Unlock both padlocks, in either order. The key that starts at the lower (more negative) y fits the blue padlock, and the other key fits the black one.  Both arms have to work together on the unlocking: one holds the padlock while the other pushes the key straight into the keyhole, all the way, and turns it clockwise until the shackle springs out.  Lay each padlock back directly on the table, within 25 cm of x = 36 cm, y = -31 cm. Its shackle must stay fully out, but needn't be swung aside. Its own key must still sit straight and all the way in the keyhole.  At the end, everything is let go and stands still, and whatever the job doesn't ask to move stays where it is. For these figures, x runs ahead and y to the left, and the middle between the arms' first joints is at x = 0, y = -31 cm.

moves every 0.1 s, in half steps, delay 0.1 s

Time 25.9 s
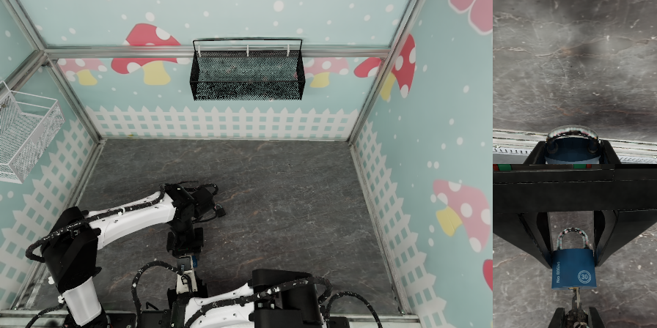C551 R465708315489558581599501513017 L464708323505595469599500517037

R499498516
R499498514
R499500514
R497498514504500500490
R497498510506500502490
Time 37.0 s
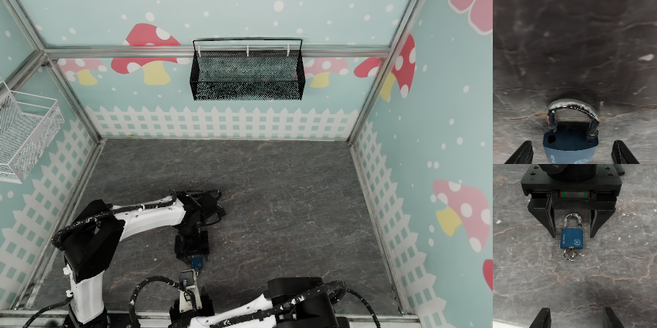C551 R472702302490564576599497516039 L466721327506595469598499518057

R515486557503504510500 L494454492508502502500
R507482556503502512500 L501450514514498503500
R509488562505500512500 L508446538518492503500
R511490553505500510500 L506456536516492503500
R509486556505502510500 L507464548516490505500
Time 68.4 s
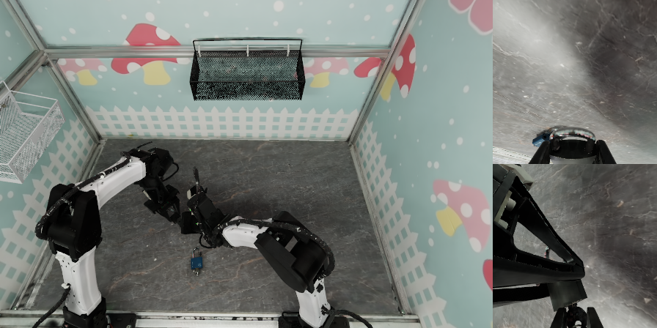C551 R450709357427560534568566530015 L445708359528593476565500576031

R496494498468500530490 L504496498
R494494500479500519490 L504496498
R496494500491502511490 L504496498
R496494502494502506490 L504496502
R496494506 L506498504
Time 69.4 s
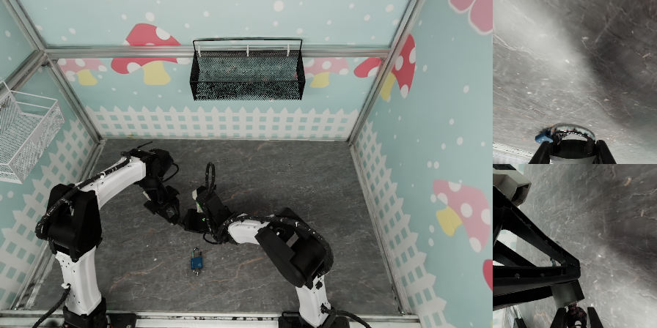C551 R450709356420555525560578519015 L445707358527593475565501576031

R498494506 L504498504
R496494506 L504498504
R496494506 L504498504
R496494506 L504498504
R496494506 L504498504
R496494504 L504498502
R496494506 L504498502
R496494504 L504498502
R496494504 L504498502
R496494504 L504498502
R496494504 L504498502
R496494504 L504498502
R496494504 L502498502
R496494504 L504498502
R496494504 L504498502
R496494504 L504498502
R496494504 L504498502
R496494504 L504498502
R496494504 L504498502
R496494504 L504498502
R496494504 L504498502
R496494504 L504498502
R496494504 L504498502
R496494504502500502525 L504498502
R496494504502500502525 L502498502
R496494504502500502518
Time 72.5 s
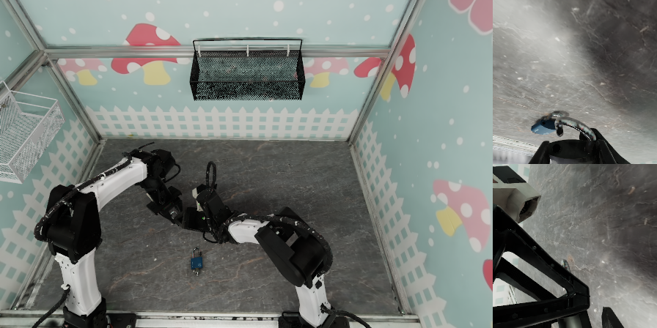C551 R449708357419552527558579520038 L449706356533591474565498576032

R550490455 L481512515505498510500
R567482438 L481512513505500510500
R551474451506496494500 L481520513505498510500
R532476466513492489500 L485528511502498508500
R523490477523488477500 L490540507
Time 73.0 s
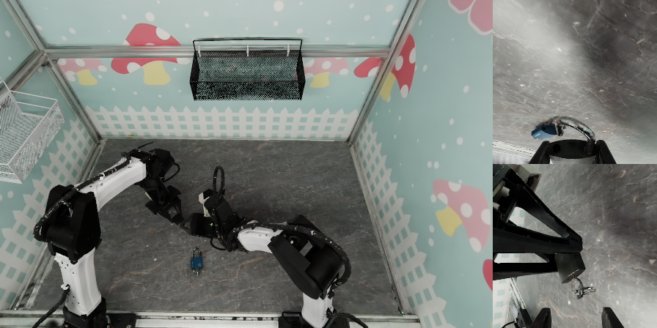C551 R456703351419551528557578523038 L447707358530592477565498576032

R529506474528484466500 L494550502496500502500
R529504472534482462500 L496552502
R527498474538480462500 L498552504
R527494476540480462500 L494556508494502502500
R529494478540480460500 L493560512
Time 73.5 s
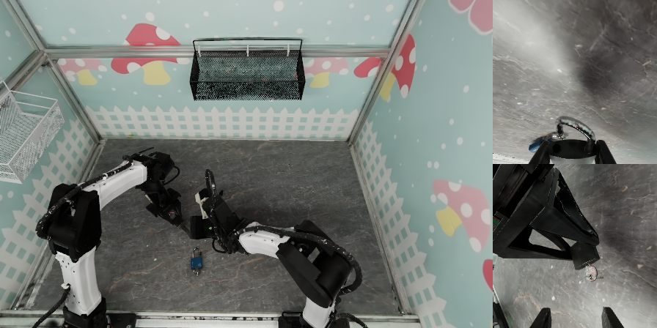C551 R458703349425558533566561543038 L446713359530593477564499577032

R529492480540480460500 L485554521
R527490482540480460500 L481546527
R523492485528484468500 L485532523
R523492485527486472500 L489524527
R523492485525488475500 L493520524
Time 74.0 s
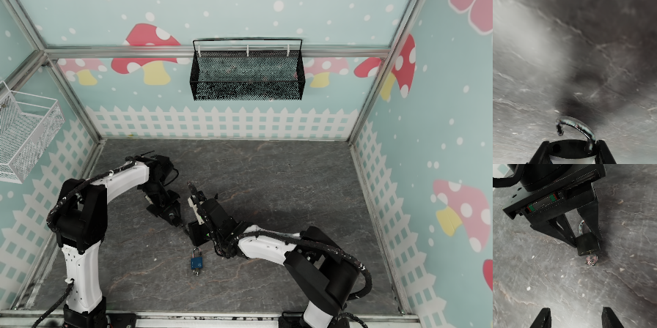C551 R460702348432562539570537561038 L443719362529592475563501578032

R523490483523488475500 L493522524
R521494483519490477500 L491522519
R523496483519490475500 L491522515
R525496483523488473500 L491522515
R525494483523488473500 L493522514
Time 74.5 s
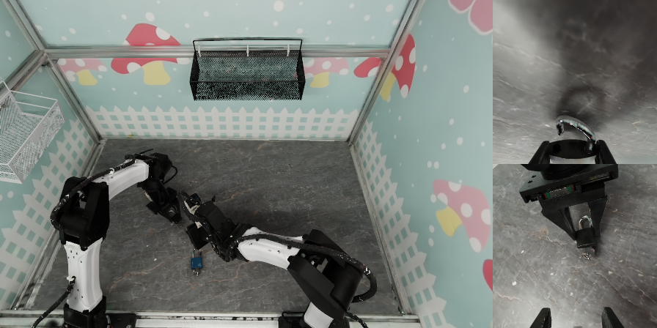C551 R461701348436563544569522569038 L442720365530593476563500577032

R525492483525488475500 L493522510
R527494482525488475500 L494520506
R525500483517490477500 L496516504
R525506483509494481500 L498514504
R525512485501496486500 L498514502
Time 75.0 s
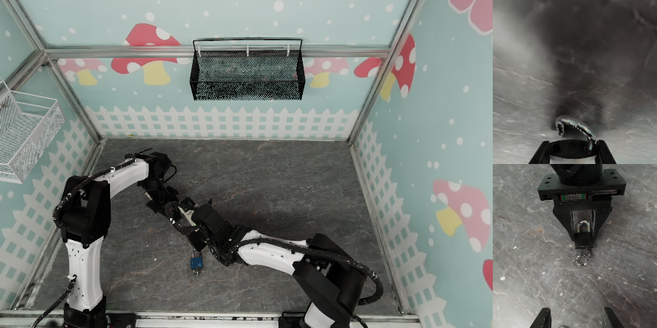C551 R461698347439562550566504575038 L442721367530593476564499577032

R525514483497498488500 L498514500
R523514481497498488500 L498514500
R523514481495498490500 L498514498
R521512483495498490500 L498508496
R515512487496500492500 L498502496
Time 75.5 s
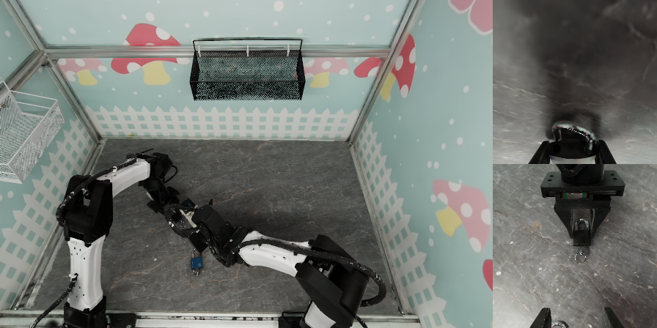C551 R463698346440563549565502576038 L442723367529592475565500576032

R508510492
R504508496
R502504498
hold
hold
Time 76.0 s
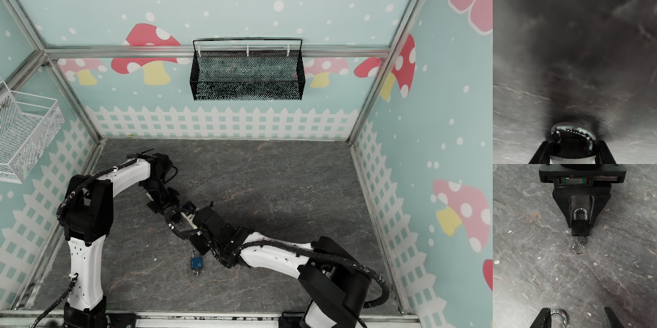C551 R464700345442566548565501576038 L441723367528592474565501576032

hold
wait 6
L500500500500498500520
L500500502500498500520
L500500502500500500513
hold
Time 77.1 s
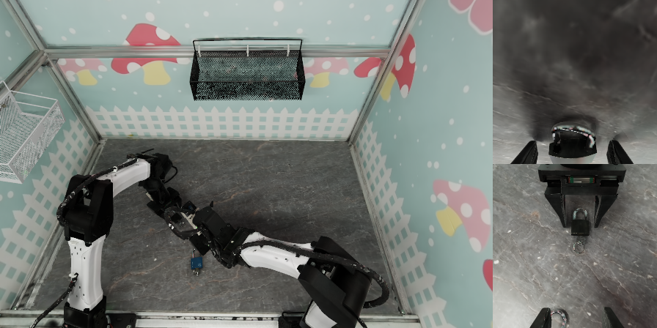C551 R465700345442566548565501576038 L441723367528592474565501576051

hold
hold
L500488498
L500474498
L500446498
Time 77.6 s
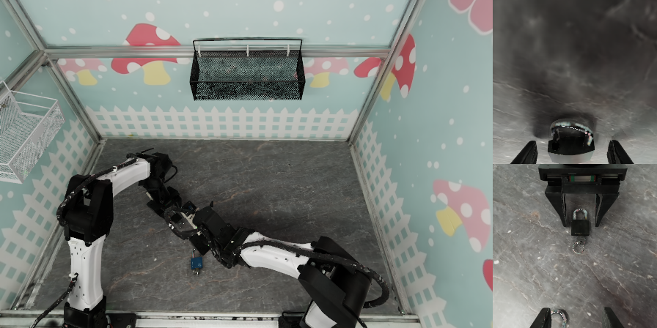C551 R464700345442566548565501576038 L441722367528592474565501576051

L500422498
L500406496
L500398494
L497408490
L497422488
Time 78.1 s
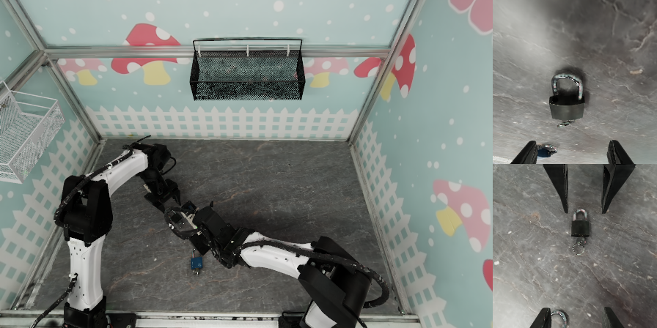C551 R464700345442566548565501576038 L442711369528592474565502576051

L497448486
L497464488
L499474490
L500474496506500500500
L500474498508500498500
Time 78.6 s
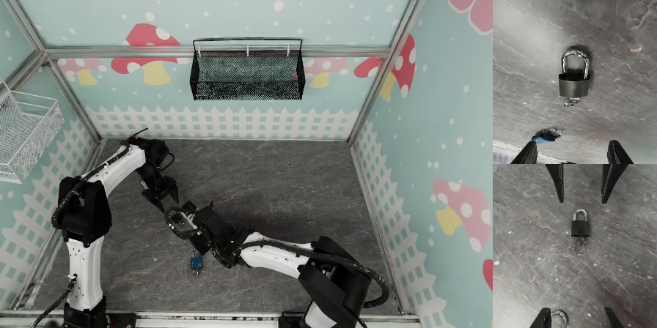C551 R464700345442566548565501576038 L441706368528592472565504576051

L500474498508500498500
L500478498506500498500
L500490496
L500504496
L500510496
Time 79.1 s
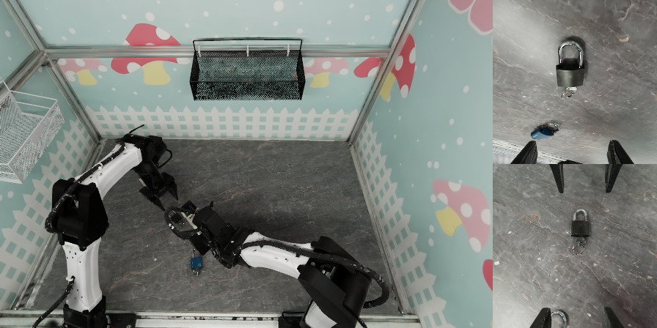C551 R464700345442566548565501576038 L441702368529593476565500576051

L500508496
L500506498
L502506500
L502504502
hold
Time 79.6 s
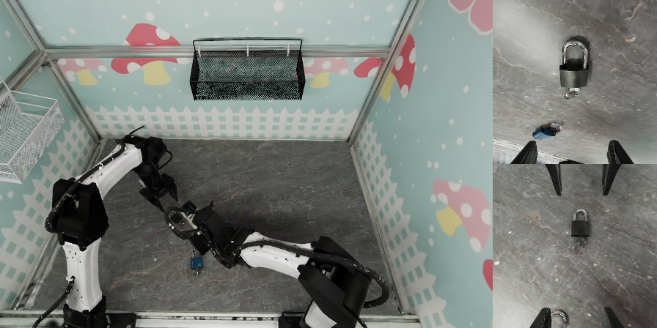C551 R464700345442566548565501576038 L441703367529592475565501576051

hold
hold
hold
hold
hold
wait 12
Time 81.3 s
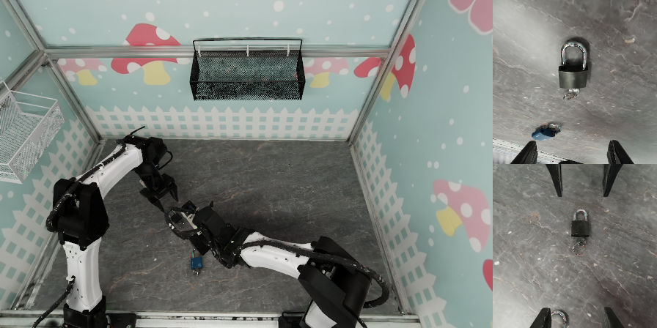C551 R464700345442566548565501576038 L441703367529592475565501576051

done
